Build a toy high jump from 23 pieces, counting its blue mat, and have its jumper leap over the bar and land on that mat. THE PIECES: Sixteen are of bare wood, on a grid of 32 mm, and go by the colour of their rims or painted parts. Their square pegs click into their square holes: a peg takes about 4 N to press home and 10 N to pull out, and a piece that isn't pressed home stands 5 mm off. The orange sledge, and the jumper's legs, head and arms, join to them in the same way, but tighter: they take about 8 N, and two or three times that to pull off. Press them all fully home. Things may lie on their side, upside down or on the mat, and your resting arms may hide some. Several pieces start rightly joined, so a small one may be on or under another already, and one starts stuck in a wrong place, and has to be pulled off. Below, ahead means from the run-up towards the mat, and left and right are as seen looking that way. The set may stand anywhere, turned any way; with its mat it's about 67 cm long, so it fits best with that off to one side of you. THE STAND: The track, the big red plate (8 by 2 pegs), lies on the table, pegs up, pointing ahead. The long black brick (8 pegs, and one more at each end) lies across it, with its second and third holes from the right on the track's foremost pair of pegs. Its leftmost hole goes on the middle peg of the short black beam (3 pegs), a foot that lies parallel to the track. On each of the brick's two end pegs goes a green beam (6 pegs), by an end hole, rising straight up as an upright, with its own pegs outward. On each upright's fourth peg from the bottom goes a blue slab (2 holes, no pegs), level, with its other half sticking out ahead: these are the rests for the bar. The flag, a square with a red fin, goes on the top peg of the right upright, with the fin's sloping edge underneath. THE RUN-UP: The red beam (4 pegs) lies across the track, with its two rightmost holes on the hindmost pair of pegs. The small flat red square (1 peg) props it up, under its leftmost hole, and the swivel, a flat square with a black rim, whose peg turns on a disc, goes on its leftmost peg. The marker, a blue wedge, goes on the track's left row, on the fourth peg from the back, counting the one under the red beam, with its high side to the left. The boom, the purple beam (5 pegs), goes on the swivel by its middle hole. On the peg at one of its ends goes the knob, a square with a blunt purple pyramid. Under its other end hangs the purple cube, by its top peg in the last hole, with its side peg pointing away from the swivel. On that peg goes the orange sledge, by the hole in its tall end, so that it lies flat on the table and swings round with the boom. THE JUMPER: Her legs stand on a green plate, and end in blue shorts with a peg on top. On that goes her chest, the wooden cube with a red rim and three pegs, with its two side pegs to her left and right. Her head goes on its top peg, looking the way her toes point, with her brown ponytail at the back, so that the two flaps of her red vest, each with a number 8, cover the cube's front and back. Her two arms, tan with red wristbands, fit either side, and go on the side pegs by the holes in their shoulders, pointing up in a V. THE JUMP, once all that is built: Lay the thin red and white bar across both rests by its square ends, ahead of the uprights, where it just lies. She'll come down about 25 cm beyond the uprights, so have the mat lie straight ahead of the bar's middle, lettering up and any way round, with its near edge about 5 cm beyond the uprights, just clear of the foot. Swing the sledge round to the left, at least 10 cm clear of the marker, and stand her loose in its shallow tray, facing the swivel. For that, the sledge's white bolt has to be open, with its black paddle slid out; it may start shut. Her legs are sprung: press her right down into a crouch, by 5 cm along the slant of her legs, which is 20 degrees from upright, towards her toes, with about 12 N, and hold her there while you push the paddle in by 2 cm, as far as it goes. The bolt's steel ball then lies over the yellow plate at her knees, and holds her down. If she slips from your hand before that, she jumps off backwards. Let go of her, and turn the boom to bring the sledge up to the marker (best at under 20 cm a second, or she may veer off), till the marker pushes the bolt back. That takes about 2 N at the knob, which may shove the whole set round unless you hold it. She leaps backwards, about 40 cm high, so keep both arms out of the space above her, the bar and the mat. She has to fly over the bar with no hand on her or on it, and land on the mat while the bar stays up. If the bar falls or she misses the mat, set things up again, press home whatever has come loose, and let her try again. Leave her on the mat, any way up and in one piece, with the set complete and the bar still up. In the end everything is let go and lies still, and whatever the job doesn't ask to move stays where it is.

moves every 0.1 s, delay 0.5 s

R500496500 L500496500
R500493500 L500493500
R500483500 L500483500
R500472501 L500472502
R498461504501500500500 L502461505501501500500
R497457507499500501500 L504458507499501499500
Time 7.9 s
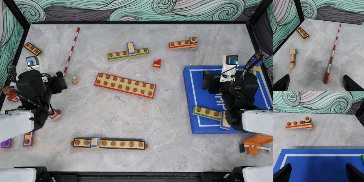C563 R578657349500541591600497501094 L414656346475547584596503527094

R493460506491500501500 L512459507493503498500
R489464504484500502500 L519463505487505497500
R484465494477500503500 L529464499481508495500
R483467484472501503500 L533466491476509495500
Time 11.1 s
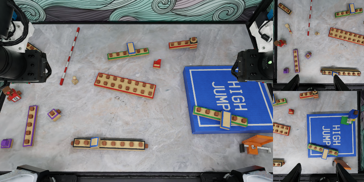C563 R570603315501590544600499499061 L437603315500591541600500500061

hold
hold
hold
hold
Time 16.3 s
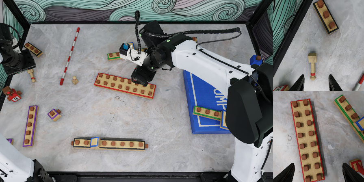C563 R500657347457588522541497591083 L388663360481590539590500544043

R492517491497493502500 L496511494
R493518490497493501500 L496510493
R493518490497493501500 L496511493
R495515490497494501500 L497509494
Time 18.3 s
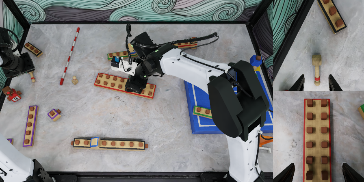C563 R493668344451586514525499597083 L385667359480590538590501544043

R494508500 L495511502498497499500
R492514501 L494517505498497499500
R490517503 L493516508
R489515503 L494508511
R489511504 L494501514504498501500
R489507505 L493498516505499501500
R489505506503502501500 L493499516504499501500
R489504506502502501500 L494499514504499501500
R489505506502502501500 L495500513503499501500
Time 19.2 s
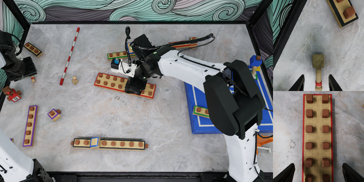C563 R492672343452587512524500597083 L384674358482593533590502544043

R490506507502502501500 L495500512503499501500
R490503508503502501500 L495500512503499501500
R491499509503502501500 L496497511503499501500
R491496508503502502500 L496496509503499501500
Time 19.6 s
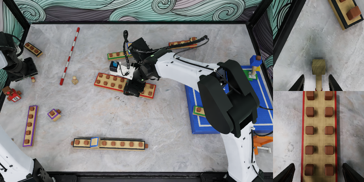C563 R491675343452587512524500597083 L384677359481592534589502545043

R492496508503502502500 L497496508
R492496508503502501500 L497496508
R493496507503502501500 L497496507
R494496507503501501500 L497496506
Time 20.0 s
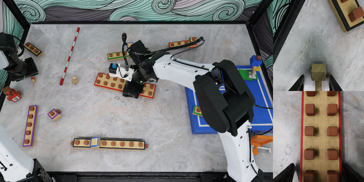C563 R490678343453587511524501597083 L383678360481592534589502545043

R496497505 L498496505
R498498504 L499497503
R500499502 L500499502
hold
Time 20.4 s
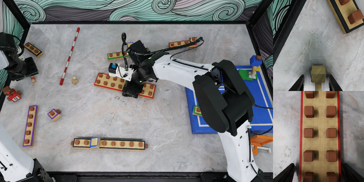C563 R489678343452587512524500597083 L383678361481592535589501545043

hold
hold
hold
hold
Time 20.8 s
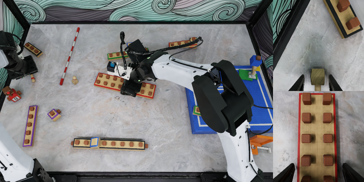C563 R488677345451586514525498597083 L382677363480591536589501545043

R500500499500500500467 L500500500500500500466
R500500500500500500467 L500500500500500500466
R500500500500500500480 L500500500500500500482
R500500500500500500487 L500500500500500500489
R500500500500500500487 L500500500500500500489
R500500500500500500487 L500500500500500500489
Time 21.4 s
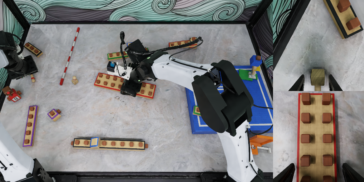C563 R488677345452586514525498597076 L382677363480591536589501546035

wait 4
R500496500 L501496500
R500492500 L501492500
R501483499 L501482500
R501473498 L502474499
R504467491500498500490 L512465501499499499490
R507462485501496500490 L522458502498498499490
R505464486502496501490 L519463500
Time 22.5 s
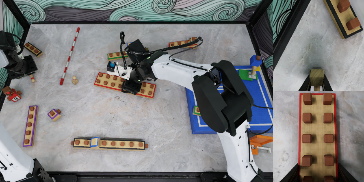C563 R488677345452586514525498597063 L382677363480591537589501546021

R507466480503494502490 L528464500499497500490
R510474474502492502490 L532467498498494499490
R514480467501490501490 L536466498497493499490
R513480467502489502490 L539462499498492500490
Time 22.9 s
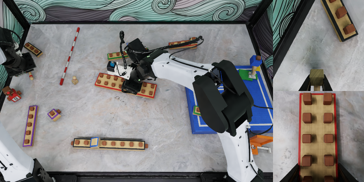C563 R489675344453588512525500597063 L382673364481592535588500547021

R511479466502489504490 L539462495497492500490
R510478466502489505490 L537464491497491501490
R504479475503490505490 L524470489497492501490
R504480477503490506490 L524470487498491502490
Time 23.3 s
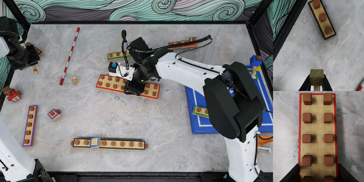C563 R492671339454588511522500598063 L391666367483592534587499548021

R505482474503490506490 L526469485498491502490
R510484468502489505490 L532465485498491502490
R506483475502491505490 L525468487499493502490
R505483475503491506490 L527475486499493503490
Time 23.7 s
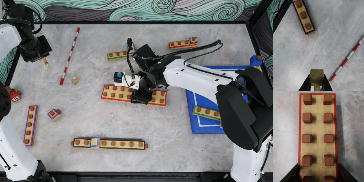C563 R498670329456589506515501599063 L405658370483593532585498552021

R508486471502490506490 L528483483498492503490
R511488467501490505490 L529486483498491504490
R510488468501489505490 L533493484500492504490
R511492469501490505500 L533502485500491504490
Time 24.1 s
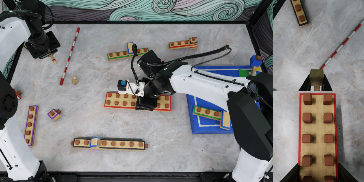C563 R501669322455589503509501600063 L414653369482594529582498557021

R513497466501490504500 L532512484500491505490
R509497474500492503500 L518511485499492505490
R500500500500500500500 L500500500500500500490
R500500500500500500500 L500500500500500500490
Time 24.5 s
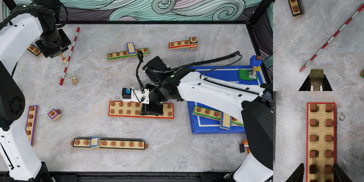C563 R505668315454589501502500600051 L425650367480594527579499562021

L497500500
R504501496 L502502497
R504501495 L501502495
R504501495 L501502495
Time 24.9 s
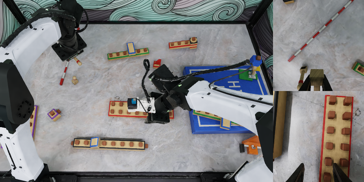C563 R509669307453588498497500600050 L437652365479594527576499565021

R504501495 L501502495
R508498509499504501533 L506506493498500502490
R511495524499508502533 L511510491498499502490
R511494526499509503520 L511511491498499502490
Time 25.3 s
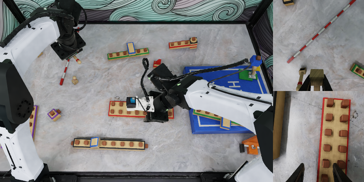C563 R508669309452588499496499600050 L436651366479594528575497566021

R506494520499506503500 L516519486497496503490
R500495508499502502500 L520524483498494505490
R496497502 L522527482498493506490
R496497501 L524529480499492506490
R496497501 L522528481501491507490
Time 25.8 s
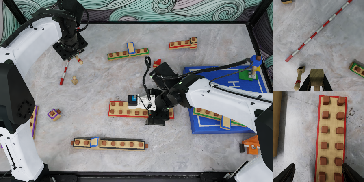C563 R510668312452588501500499600082 L439652365480594528576496565021

R496497500 L519527480501490507490
R497497500 L515527482502491507490
R499499498 L509526485502491506490
R500500498 L503523488502492506490
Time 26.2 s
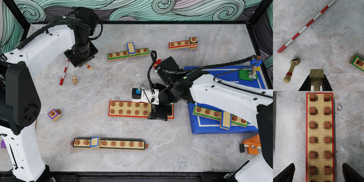C563 R512668315452588504505498600083 L447658361478594526574499567021

L498516492501494505490
L495514494501496505490
L493513495500497505490
L492515495500498505490
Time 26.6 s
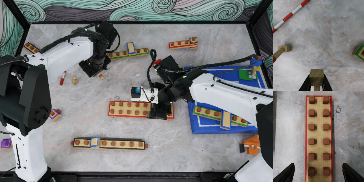C563 R511667316451587504504498600083 L457666356474593525571501571021

L493515494499499505490
L493514494499499505490
L493512494499500505490
L493511494499500505490
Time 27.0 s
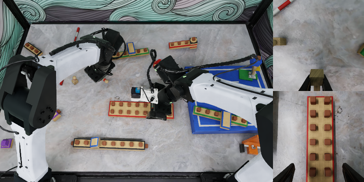C563 R511667315451587502504500600083 L459671355472592526567500574021

L492510493499500505490
L493509494499500505490
L493507494498500505490
L493506494498500505490
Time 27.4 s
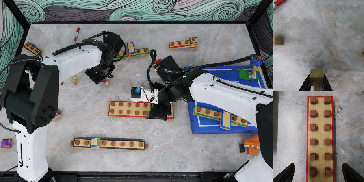C563 R511667315451587502504500600083 L459674355471592526566499575021

L493505493498500505490
L493503494499500505490
L493503494499500505490
L493503493499500505490
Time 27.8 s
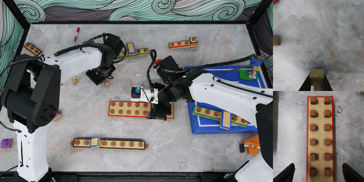C563 R511667315451587502504500600083 L459676355472592526566499575021

L493503494498500504490
L495502495499500503490
L496501497
L497500497
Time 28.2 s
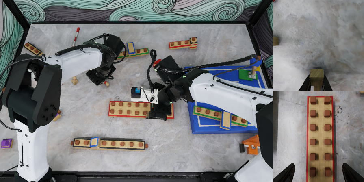C563 R511667315451587502504500600083 L459677355471592526566499575021

L497501497
L498501497
L498500497
L498500497
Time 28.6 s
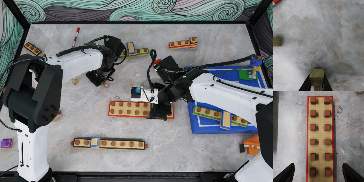C563 R511667315451587502504500600083 L458677354468591526566501575021

L498501497
L498501497
L498501497
L499500497
L499501497
L499501497
L499500498
L499500498
L499500498
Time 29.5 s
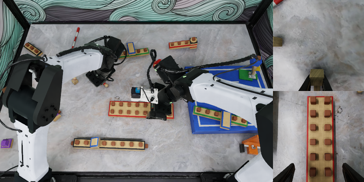C563 R511667315451587502504500600083 L458677354468591527566501575021

hold
hold
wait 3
R497501502500501501500
R495502505
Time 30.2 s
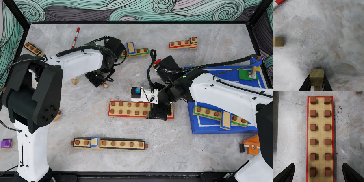C563 R511667315451587502504500600083 L457677353467591526566502575021

R496502504
R497502503
R495503503
R493506502
R490512501
R489515500
